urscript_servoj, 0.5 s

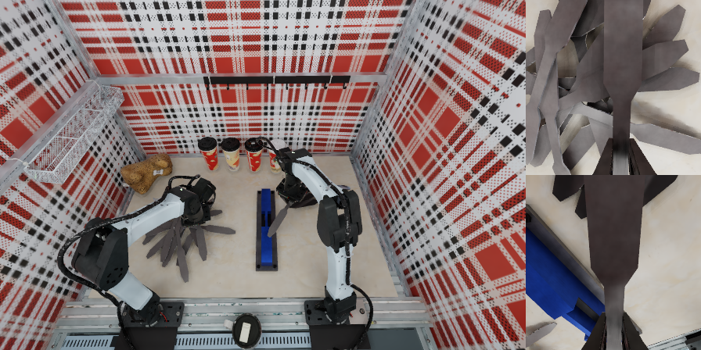R joints 19 116 105 -79 0 53, 362 -175 126, -2 0 -100, -55 -83 1, 14. L joints -28 94 66 -52 -16 -43, 309 191 89, 28 16 -95, 29 -95 -8, 14. Camera -131 -67 883, 64 0 -76, -1 -100 -1
servoj([0.3380, 2.0291, 1.8255, -1.3852, -0.0036, 0.9288]) # right
rq_move(217) # right
servoj([-0.4916, 1.6479, 1.1554, -0.9024, -0.2830, -0.7568]) # left
rq_move(217) # left

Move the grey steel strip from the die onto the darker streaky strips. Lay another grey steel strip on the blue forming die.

servoj([0.1528, 2.0662, 1.8485, -1.3691, -0.0061, 1.1870]) # right
rq_move(255) # right
servoj([-0.4820, 1.6258, 1.2245, -0.9303, -0.1649, -0.5866]) # left
rq_move(255) # left
